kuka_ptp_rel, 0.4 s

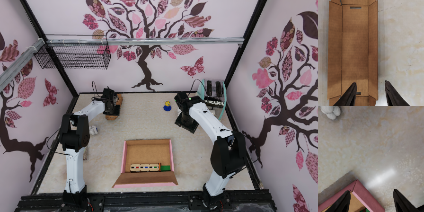R joints 19 98 86 -72 8 54, 323 -219 152, 15 -9 -98, -58 -82 -1, 65. L joints -8 130 101 -34 0 -3, 538 219 37, 46 -6 -89, -9 -100 2, 44. Camera -143 -54 879, 65 -2 -76, -3 -100 0

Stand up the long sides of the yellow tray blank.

R: GRIP(65.7)
L: PTP_REL {A1 -1.26, A2 -3.88, A3 -9.10, A4 10.50, A5 -7.74, A6 4.27}
L: GRIP(93.2)
